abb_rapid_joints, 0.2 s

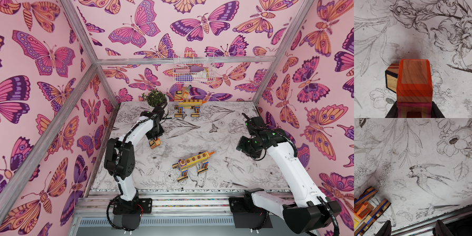R joints 10 65 71 -80 0 40, 214 -266 207, 25 5 -97, -48 -86 -17, 48. L joints -20 105 86 -63 -9 -48, 362 204 110, 18 9 -98, 49 -87 1, 31. Camera -121 59 908, 62 1 -79, -1 -100 -2
T_ROB_R: MoveAbsJ [10.4,65.4,71.0,-79.6,-0.1,40.1], vmax, fine, tool0;
T_ROB_R: g_MoveTo 48.2;
T_ROB_L: MoveAbsJ [-19.6,105.2,86.3,-62.8,-8.6,-47.8], vmax, fine, tool0;
T_ROB_L: g_MoveTo 31.0;

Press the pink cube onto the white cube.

T_ROB_R: g_MoveTo 49.2;
T_ROB_L: MoveAbsJ [-19.4,105.7,86.5,-62.4,-8.7,-47.6], vmax, fine, tool0;
T_ROB_L: g_MoveTo 0.0;
